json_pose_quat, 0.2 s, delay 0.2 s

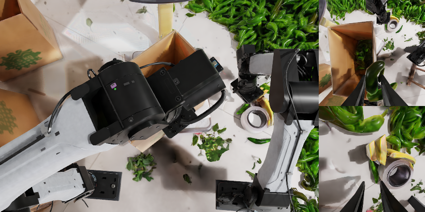R 352 -284 69, -9 -27 -96, -79 -56 24, 35. L 194 -5 447, 34 -19 -92, -74 -66 -14, 34. Camera 52 -1 905, 28 6 -96, 7 -100 -4
{"right": {"position": [0.352, -0.284, 0.069], "rotation": [0.144, 0.884, -0.444, 0.020], "gripper": 0.035}, "left": {"position": [0.194, -0.005, 0.447], "rotation": [0.014, 0.889, -0.413, 0.195], "gripper": 0.034}}

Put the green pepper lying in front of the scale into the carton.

{"right": {"position": [0.356, -0.293, 0.052], "rotation": [0.119, 0.903, -0.413, -0.005], "gripper": 0.034}, "left": {"position": [0.230, 0.014, 0.428], "rotation": [0.047, 0.902, -0.386, 0.186], "gripper": 0.031}}
